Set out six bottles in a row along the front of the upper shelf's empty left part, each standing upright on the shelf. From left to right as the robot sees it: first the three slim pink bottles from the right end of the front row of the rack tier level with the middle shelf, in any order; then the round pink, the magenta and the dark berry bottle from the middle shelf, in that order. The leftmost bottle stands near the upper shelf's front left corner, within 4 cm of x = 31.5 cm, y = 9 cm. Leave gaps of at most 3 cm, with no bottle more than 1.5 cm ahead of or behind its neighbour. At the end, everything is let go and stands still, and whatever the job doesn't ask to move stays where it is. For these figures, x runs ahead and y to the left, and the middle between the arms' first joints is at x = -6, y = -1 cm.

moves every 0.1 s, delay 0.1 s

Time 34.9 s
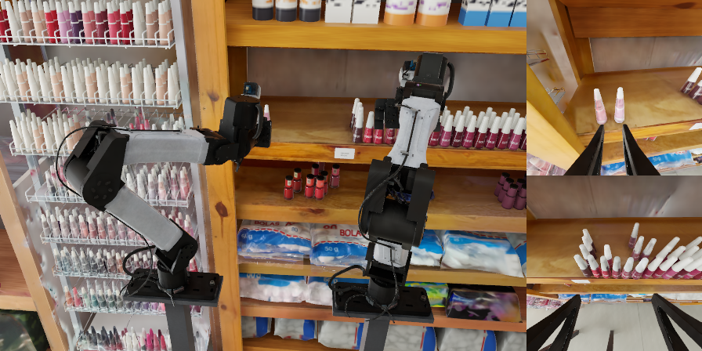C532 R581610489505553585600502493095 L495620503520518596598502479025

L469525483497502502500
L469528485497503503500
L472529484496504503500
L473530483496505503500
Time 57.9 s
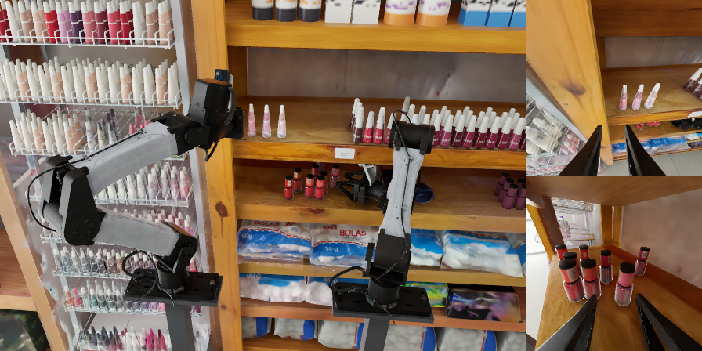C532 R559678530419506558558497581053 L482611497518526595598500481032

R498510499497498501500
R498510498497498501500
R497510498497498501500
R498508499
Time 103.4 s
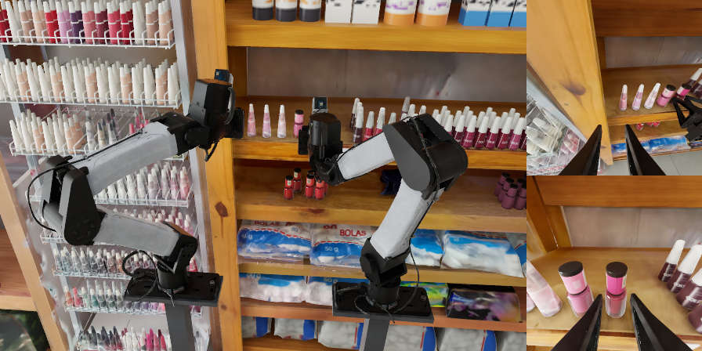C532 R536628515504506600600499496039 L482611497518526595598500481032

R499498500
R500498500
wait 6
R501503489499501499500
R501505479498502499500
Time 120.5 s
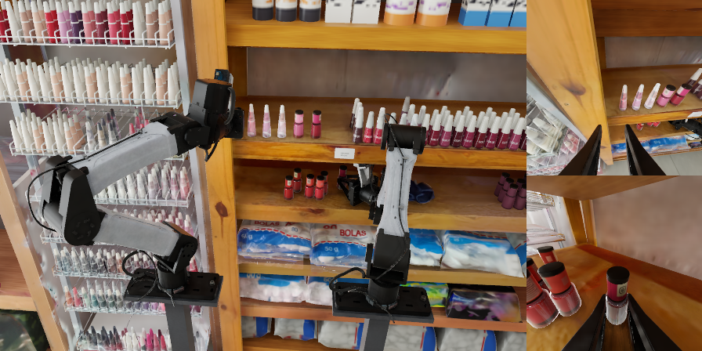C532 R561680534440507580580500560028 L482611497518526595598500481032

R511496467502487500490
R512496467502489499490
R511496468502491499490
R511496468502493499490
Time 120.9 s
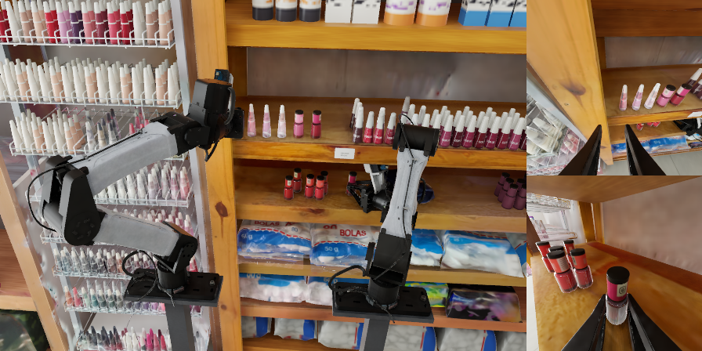C532 R568680524434506575575500566028 L482611497518526595598500481032

R509495467502494499490
R509495467502495500490
R506494466502496500490
R505493466502496500490
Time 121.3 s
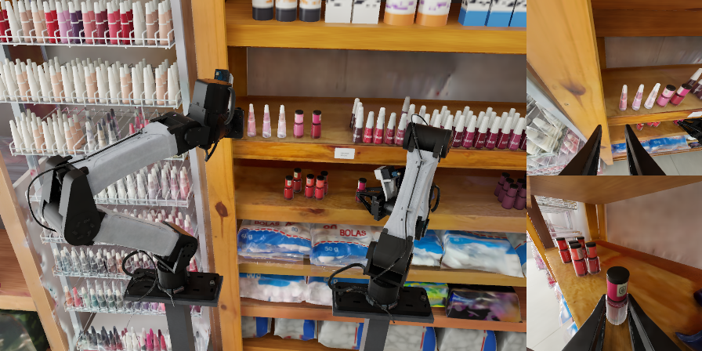C532 R572680516433507574574501567028 L482611497518526595598500481032

R501490465502497499490
R499488466503498498490
R498485468502500499490
R498485471501502500490
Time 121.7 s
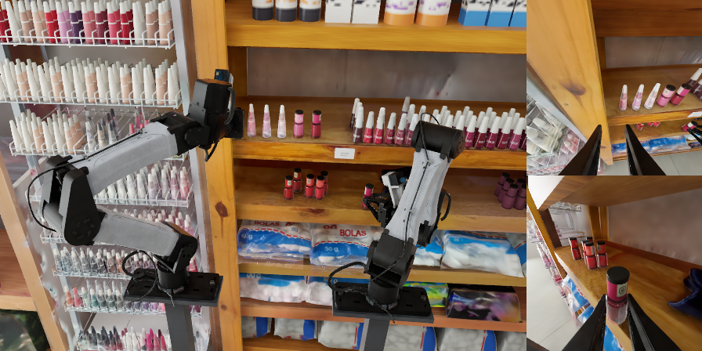C532 R574678506435507576576500565028 L482611497518526595598500481032

R498487476500502501490
R497480478498507502490
R495473479496511503490
R496477485497509503490
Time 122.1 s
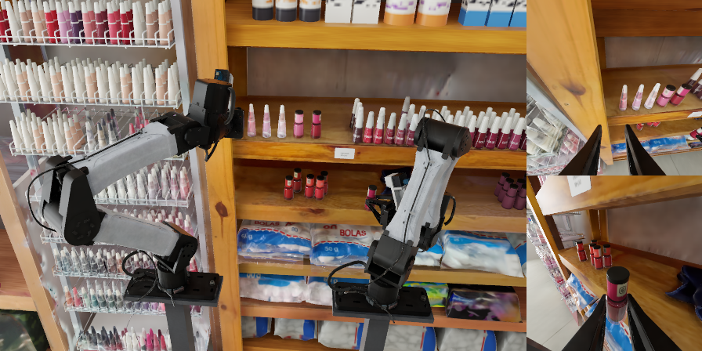C532 R574674498440508580580502560028 L482611497518526595598500481032

R501487494498506502490
R504500500497503503490
R502503499497502503490
R500502499498501503490
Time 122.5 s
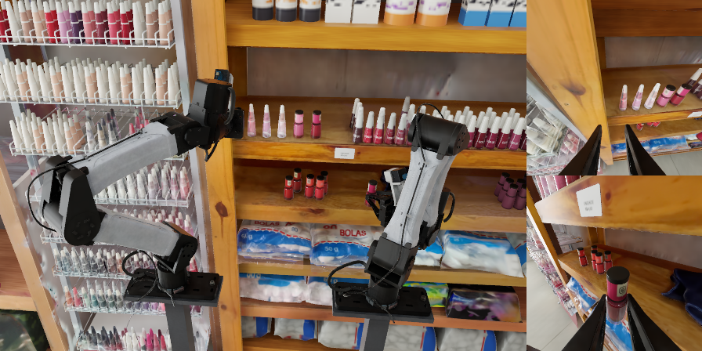C532 R573669496445508583583502555028 L482611497518526595598500481032

R500501499498501503490
hold
hold
R493484498498506502490
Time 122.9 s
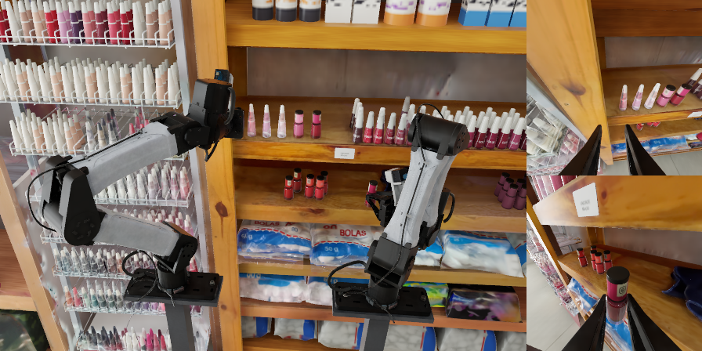C532 R573669496445508583584505555028 L482611497518526595598500481032

R485467497497512503490
R480446497499517501490
R480436501501520498490
R483443502497523501490
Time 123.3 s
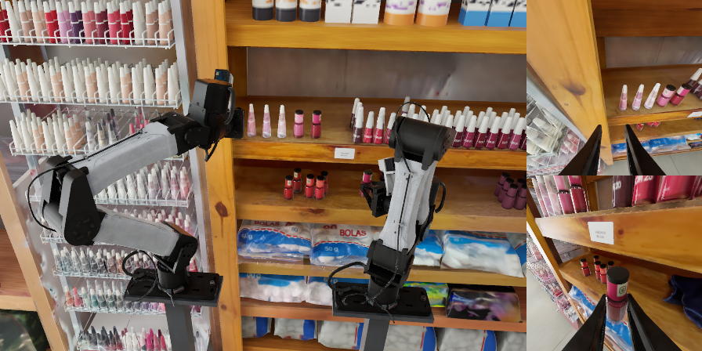C532 R565650494454504589589497546028 L482611497518526595598500481032

R485459503489526505490
R488472506483529508490
R492473510482532506490
R496471511485533504490
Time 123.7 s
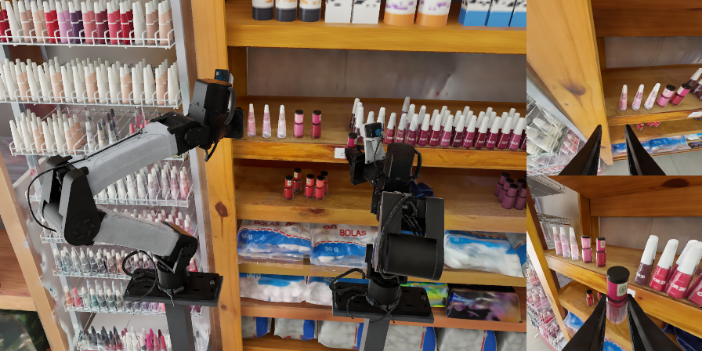C532 R552628493466499594594498534028 L482611497518526595598500481032

R502464511491534502490
R507461515497532501490
R508457519502528501490
R509466528504522501490
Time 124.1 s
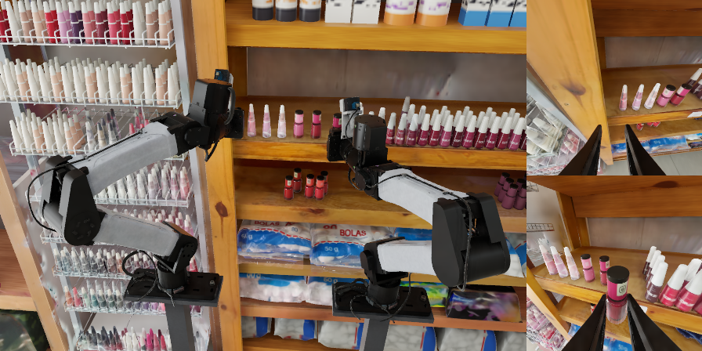C532 R546619498487507599599500513028 L482611497518526595598500481032

R508472533506517502490
R508479538507512503490
R506480538509508503490
R505473527511505504490
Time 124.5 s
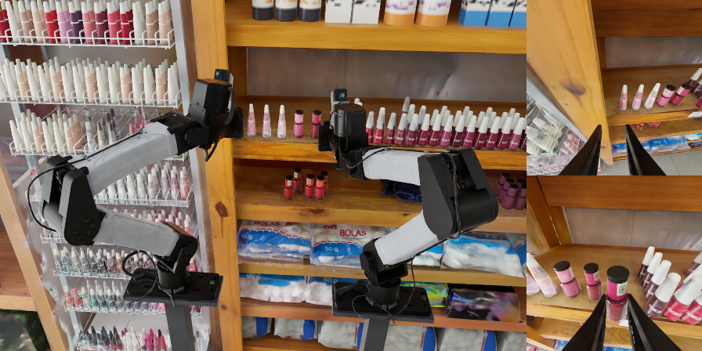C532 R547623510500513599600497500028 L482611497518526595598500481032

R504477518512504504490
R501480510512502504490
R501487509511502504490
R501491505508502503490
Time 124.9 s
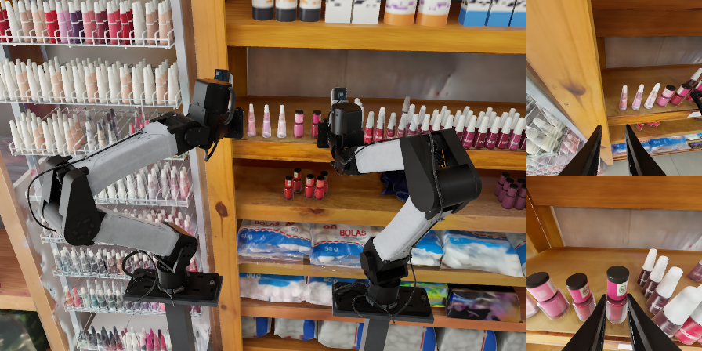C532 R547623516503509600600499497028 L482611497518526595598500481032

R501495502506501502490
R502494500506501501490
R502495500505501501490
R501498500504501501490
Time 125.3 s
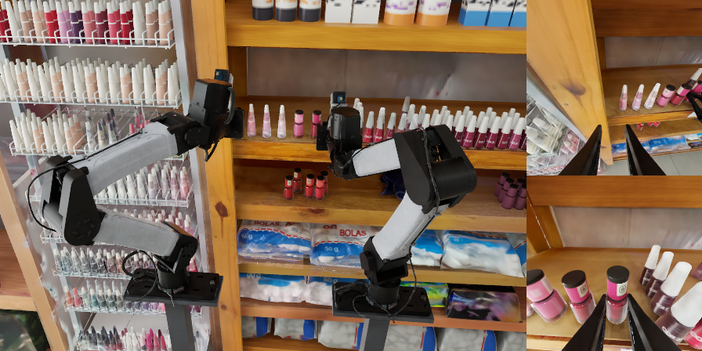C532 R547626516503509600600499497028 L482611497518526595598500481032

R501497500504501501490
R501497500504501501490
R501500500503501500490
R501500500
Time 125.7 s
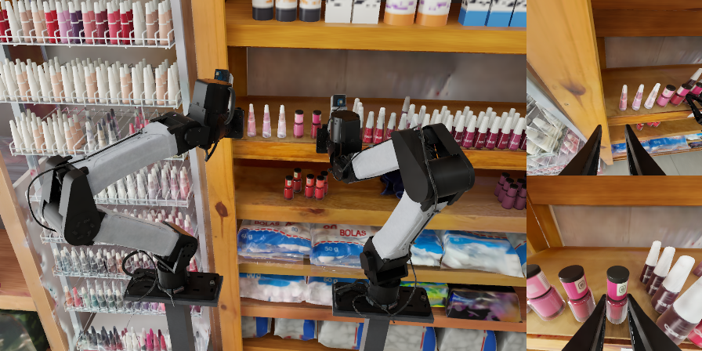C532 R547627516503507600600500497028 L482611497518526595598500481032

hold
hold
hold
hold
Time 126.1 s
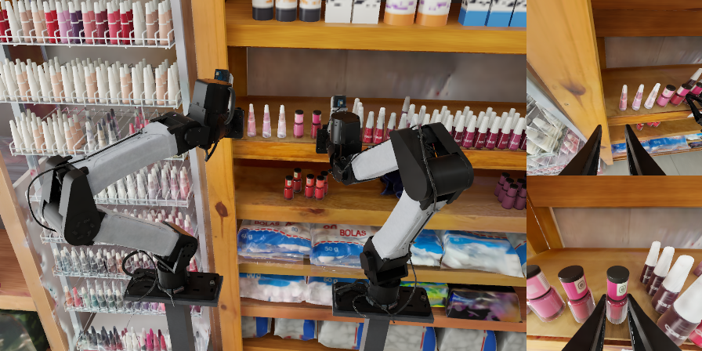C532 R547627516503506600600500497028 L482611497518526595598500481032

hold
hold
hold
hold
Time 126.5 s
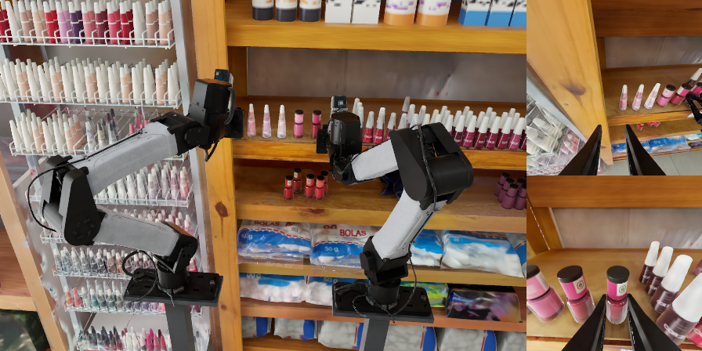C532 R548627516504506600600500496028 L482611497518526595598500481032

hold
hold
R500500500500500500514
R500500500500500500512
